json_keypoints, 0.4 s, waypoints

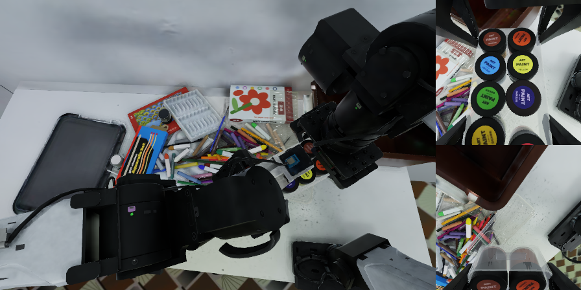R 183 -149 190, 1 -4 -100, -83 -55 1, 77. L 130 -62 183, 42 -59 -69, -84 -54 -4, 77. Camera 50 2 557, 36 8 -93, 8 -100 -5
{"right": {"points": [181.5, -143.9, 309.6, 223.2, -121.7, 189.1, 142.3, -175.3, 190.3]}, "left": {"points": [79.3, 8.9, 265.3, 88.7, -88.7, 180.8, 170.3, -35.9, 184.9]}}

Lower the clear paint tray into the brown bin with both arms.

{"right": {"points": [274.6, -259.6, 354.8, 320.0, -263.0, 236.1, 239.2, -285.3, 235.4]}, "left": {"points": [224.5, -86.6, 308.5, 202.2, -188.4, 235.7, 284.8, -172.8, 237.1]}}
